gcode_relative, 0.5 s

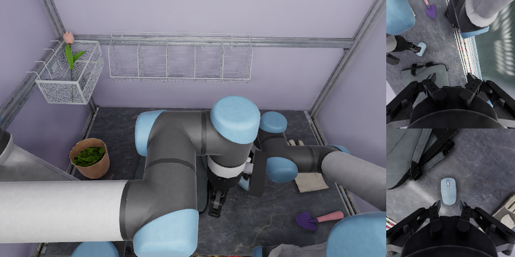R 335 -164 90, -1 0 -100, 69 -73 0, 51. L 140 1 320, 0 -2 -100, -96 28 -1, 85. Camera -101 80 862, 64 -2 -77, 0 -100 3

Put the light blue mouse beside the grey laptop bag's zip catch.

T1 G91 G1 X3.2 Y6.3 Z-2.7 A0.0 B0.0 C1.3 S85.0
